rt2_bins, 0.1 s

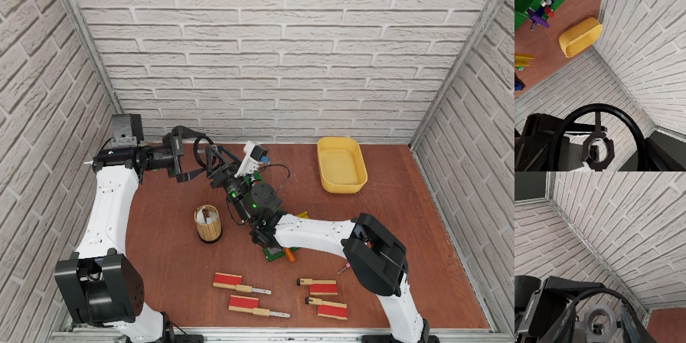R 383 172 357, 79 50 37, 60 -46 -66, 45. L 388 206 346, 45 -83 -34, 77 17 62, 80. Camera -131 70 901, 63 0 -77, 0 -100 0

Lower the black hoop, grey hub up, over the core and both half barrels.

0 128 128 128 129 128 128 128 128 128 128 128 128 128 149
